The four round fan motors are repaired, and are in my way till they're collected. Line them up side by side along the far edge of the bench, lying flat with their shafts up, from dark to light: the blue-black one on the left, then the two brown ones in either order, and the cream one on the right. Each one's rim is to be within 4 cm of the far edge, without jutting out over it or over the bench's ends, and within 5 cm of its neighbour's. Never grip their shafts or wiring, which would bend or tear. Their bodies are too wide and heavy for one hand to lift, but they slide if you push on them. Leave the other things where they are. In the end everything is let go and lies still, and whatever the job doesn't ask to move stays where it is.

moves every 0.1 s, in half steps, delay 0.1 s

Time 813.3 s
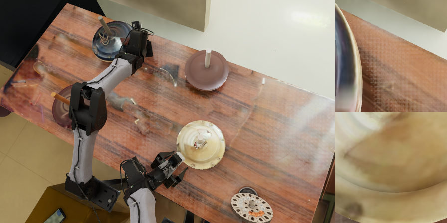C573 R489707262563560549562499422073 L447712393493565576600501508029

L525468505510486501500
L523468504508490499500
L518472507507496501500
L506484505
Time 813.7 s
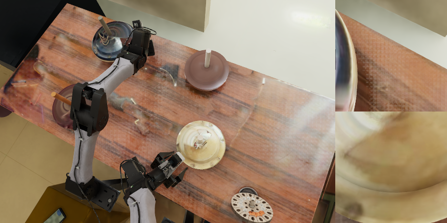C573 R489707262563560549562499422073 L450710393491564577599500511029

L491486508
L487484510504496501500
L488484511504496501500
L488484511504496501500
L488484511504496501500
L488484511504496501500
L488484511504496501500
L488484511504496501500
L489486509
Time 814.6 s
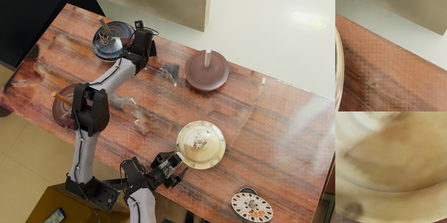C573 R489707262563560549562499422073 L451709392492564577599500510029

L494490508
L493494505
L495496503
L495498503
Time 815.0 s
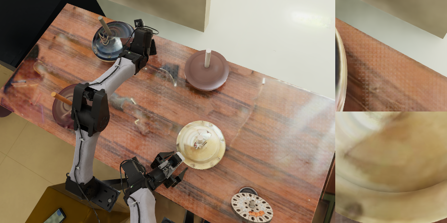C573 R489707262563560549562499422073 L451708393491563577599500511029

L493498502
L495498503
L495498503
L495498503
L495498503
L493500502
L493500502
L494500500
L494500500
L496502502
L496502502
R505506507498496499500 L507480488494514510500
R510514516497492500500 L520458473486530520500
R518518523496492502500 L510430454476548532500
R518518531496492505500 L502396442471562541500
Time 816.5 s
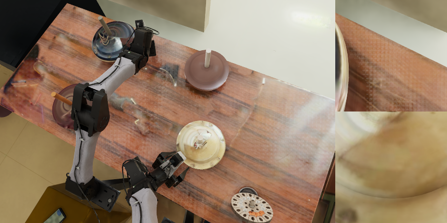C573 R492708262564559549563497422073 L450709391490566574600507507029

R513512534499492507500 L475366430468570538500
R510510535499492507500 L453356422466574537500
R512504539500492506500 L416380417462570530500
R518496544505492504500 L390412410457566527500
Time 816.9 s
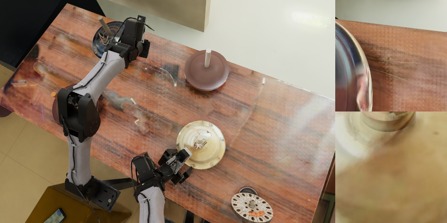C573 R496710264563561548564495423073 L446694382496576565594525476029

R531486563512494502500 L376442409456562518514
R540476577518496500500 L374454408457560508514
R553460602527496499500 L376460412463556498518
R563446618534496497500 L379460414466554490511
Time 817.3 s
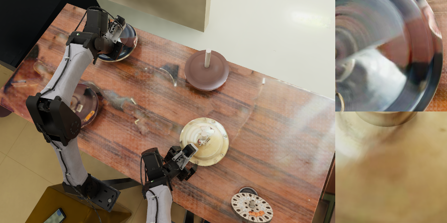C573 R501712268560564547566493425073 L421686373499588548584527452045

R574436633538494495500 L382462417474550484516
R582428645541492495500 L386466418480548478511
R589424650541490495500 L390474413483544473516
R595422655542488493500 L393478413487542468511
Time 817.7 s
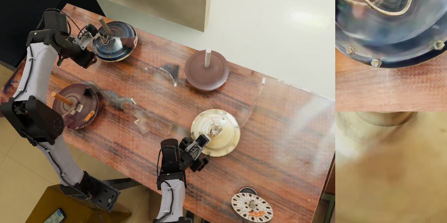C573 R513712277560564549567493426073 L395686364508594534577516438066

R596418656542486493500 L399482405493538465516
R599418656543484492500 L404490399495534465511
R602416656542482491500 L416496380495532465513
R605414655543480489500 L426498365496532468508
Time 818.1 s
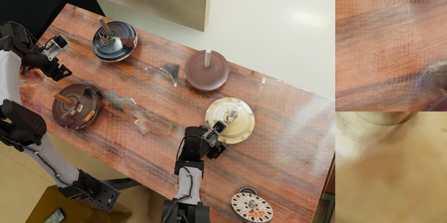C573 R528712288558564550570494429073 L369685352519594530572507431086

R600418652540480489500 L445502347493534471500
R592420645539482491500 L458494342495534475500
R579418639539482491500 L474496338496536483500
R569418633537484490500 L482504334495538491500
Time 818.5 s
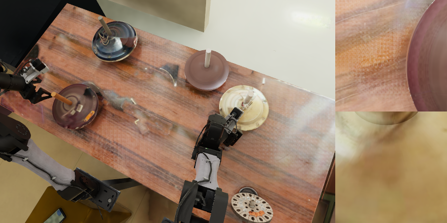C573 R542712300555564554573495432073 L351690331528594522567497426092

R556420623537484490500 L506520359506536490500
R547420618537486490500 L516534388517532489500
R539418609537488490500 L529542431527524486500
R535416602539490491500 L535544467536516485500
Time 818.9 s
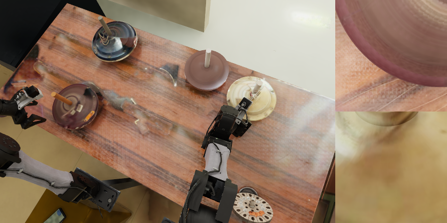C573 R549712308553564556575495434073 L347696308533593516558493419092

R527418593539490491500 L542536491538512485500
R522418583539490491500 L544528500537508484500
R507432560532492493500 L544514500530504486500
R497446541527494496500 L544504498523502485500
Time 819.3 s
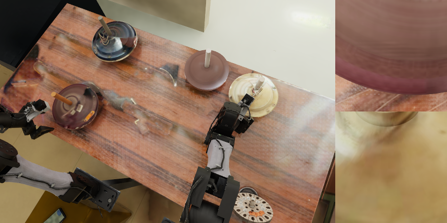C573 R551712310553564556575495434073 L350706303537590523555499416092

R484454513523500498500 L537496497514500486500
R472462487517504499500 L528494495506500487500
R474472494513502500500 L527490496506500487500
R482478516513496503500 L528490495504500485500
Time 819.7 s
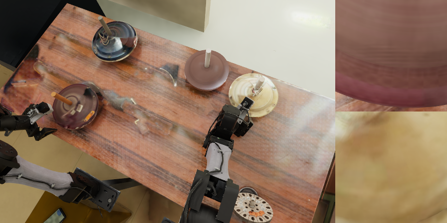C573 R550712306554564555574494433073 L351709303538589526555501416092

R487480534514494502500 L528488495504500485500
R489482532514494502500 L528488495504500485500
R489482532514494502500 L529488493504500485500
R489482532514494502500 L528488495504500485500
R489482532514494502500 L528488495504500485500
R489482532514494502500 L529488493504500485500
R490482531513494503500 L529488493504500485500
R491486526512494502500 L528488495504500485500
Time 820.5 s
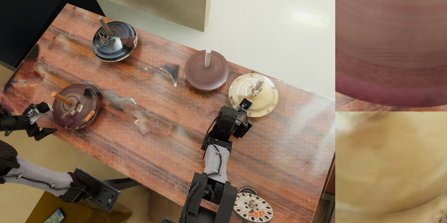C573 R549710307555563556574495433073 L351709303538589526555501416092

R496490520509496502500 L528488495504500485500
R499490517507496504500 L528488495504500485500
R497494516506498502500 L528490495504500485500
R497494513506498502500 L528488495504500485500
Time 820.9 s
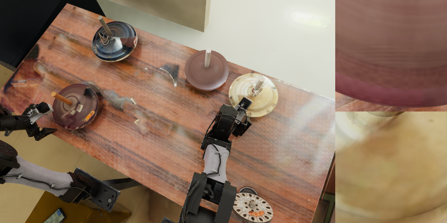C573 R548710308554561558575497434073 L351709303538589526555501416092

R498494514 L528490495504500485500
R498494514 L528490495504500485500
R498494512 L528490495504500485500
R498494512 L528490495504500485500
R498494512 L529490493504500485500
R498494512 L528490492503500487500
R498494512 L523492491501500490500
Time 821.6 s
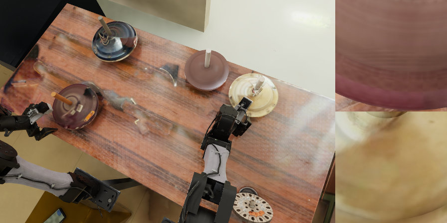C573 R548710308554561558575497434073 L351708303539588527555501416092

R498496512 L519492493501500493500
R499496510 L518492491500500494500
R499498507 L518494491500500494500
R499502504 L516492493500500494500
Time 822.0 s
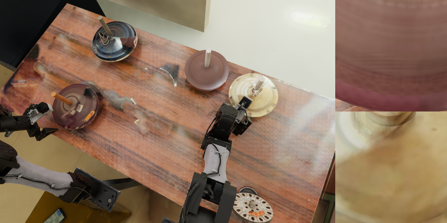C573 R548709309553560559575499434073 L352708303540587528555501417092

R499502504 L516492493
R499504504 L516492493
R499504502 L516492493
R499506502 L516492493
R499506502 L516492493
R499506502 L516492493
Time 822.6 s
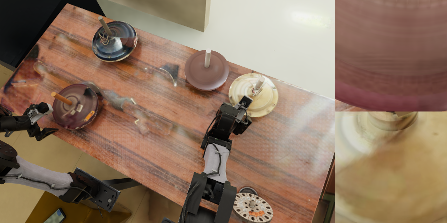C573 R548708309553560560575499434073 L352708303541587528555501417092

R500506500 L514492493
R500506500 L508490496
R500506500 L506494500
R500506500 L504496498
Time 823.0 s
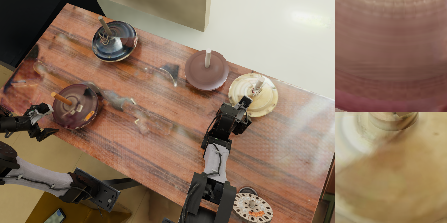C573 R548708310553560560575499434073 L354708302542586527555499417092

R500506500
R500506500
R492498478497506500500 L514498512501496498500
R485492456498510499500 L525498523503492497500
R460476420489512501500 L540498531503494497500
R443458387482514500500 L546498541504496498500
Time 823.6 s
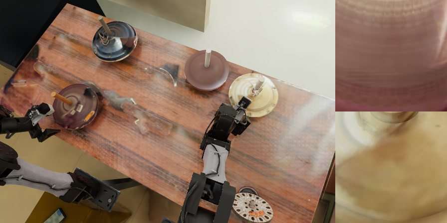C573 R546709307553561559575500434073 L356708302544586528557498418092

R434426382486512498515 L558498546504502495500
R431418380487512497515 L562496547505506494500
R439438383488510498512 L590494554505512488500
R448460391487508497500 L623490561505520481500
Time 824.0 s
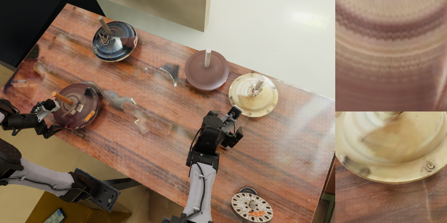C573 R534693296554560560574500433088 L361708306543586527557498418092

R462482403487506497500 L647488571507522480500
R470490415487506497500 L657484574508522478500
R480496431488506498500 L658482573508516481500
R487498444491504498500 L654482569510512482500
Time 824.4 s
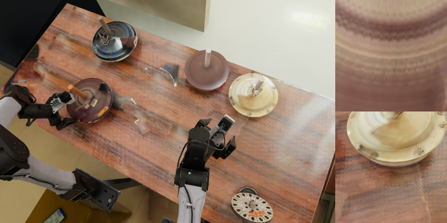C573 R526684287553558562575502434091 L377708314546586522548496412092

R494510461490502497500 L647480568512506486500
R498518475488500498500 L640478570513500487500
R500522479487500497500 L631480571514494493500
R501522477487500497500 L626482571514490496500
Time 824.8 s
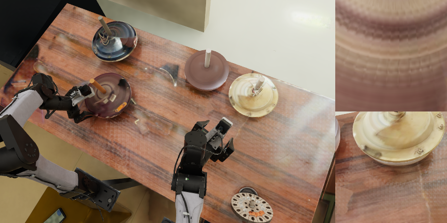C573 R525682285553557563575503434091 L396709319548586518543495410092

R501522477487500497500 L619480573517484499500
R501522477488500498500 L616478576520480498500
R501522477488500498500 L615474581524478496500
R501522477488500498500 L616468586526474493500
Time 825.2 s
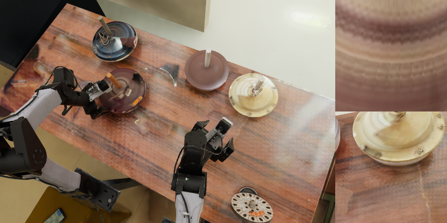C573 R525682285553557563575503434091 L411709323544588519549494413092

R501522477488500498500 L618466596529472490500
R501522477488500498500 L620462603532468490500
R501522477488500498500 L621458620536466488500
R501518480488500498500 L623456637539464488500
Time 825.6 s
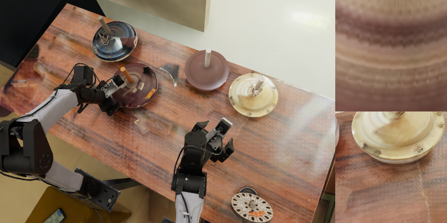C573 R524683285553558562575502434091 L425710326539589522559494420093

R502508488494500498500 L623452650540462487500
R502498494 L625450662543460486500
R503496497 L617450666543460486500
R503496497 L607450665542462488500
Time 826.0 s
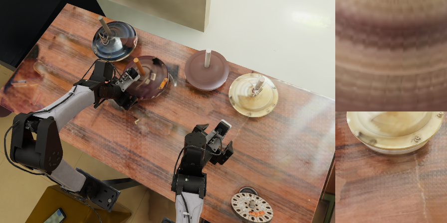C573 R524685283552560560576499435091 L439711332533591526570495429093

R503494497 L592450661542468488500
R503494497 L581450656542472491500
R504494498 L568452646540474489500
R503494497 L562452635540478489500
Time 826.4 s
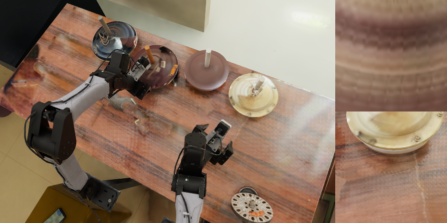C573 R524686283552560560576499435091 L449711343530590531577496436093

R503494497 L554452626540480489500
R503494497 L550452618542484491500
R504494498 L544452607540486489500
R504494498 L540452601540488489500
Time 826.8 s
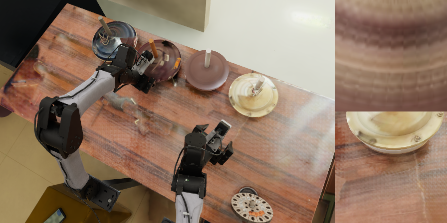C573 R524686283552560560576499435091 L453711348530590533579496439093

R503494497 L525460573535490493500
R501494498 L513466547529494493500
R501494498 L498466514524498494500
R503496500 L484466484518502494500
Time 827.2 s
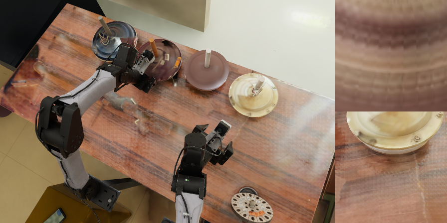C573 R524685283552560560576499435091 L453711348530590533579496439093

R504496498 L488468493515498497500
R504496498 L500474521518496497500
R503496500 L505482541518496497500
R501496498 L506488539517496499500
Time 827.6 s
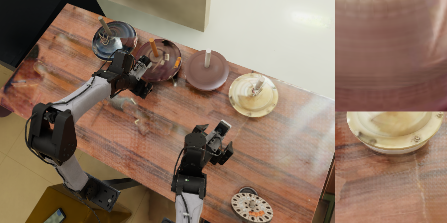C573 R524685283552560560576499435091 L451710342530590532579496439093

R501496498 L506488539517496499500
R503496500 L506488539517496499500
R504496498 L506488539517496499500
R504496498 L506488539517496499500
R503496500 L505490538517496499500
R501496498 L503490534514496499500
R501496498 L502494525510496501500
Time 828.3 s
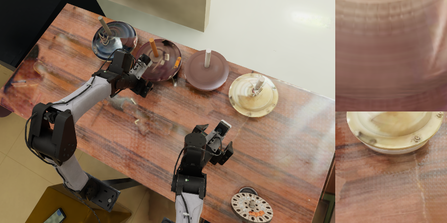C573 R524685283552560560576499435091 L452709344531588535579496439093

R503496500 L500498521507496501500
R504496498 L499498520507496501500
R503494500 L502498520507496501500
R503496500 L500498518507496501500
R501496498 L500498518507496501500
R503496500 L500498518507496501500
R503496500 L500498518506496502500
R503494500 L500500516506496502500
